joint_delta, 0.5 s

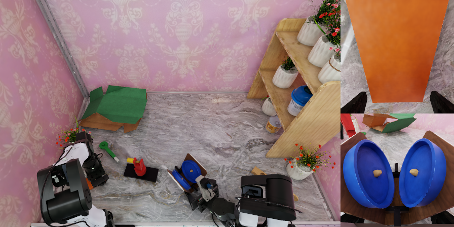R joints 75 109 7 81 35 13, 174 -32 38, 75 58 -31, 61 -79 -1, 89. L joints 20 89 48 -48 0 -106, 231 389 20, 1 0 -100, 81 58 1, 90. Camera -117 69 891, 62 0 -78, 0 -100 0

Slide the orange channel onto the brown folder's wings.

R491496501505487486501 L500510500500500505501
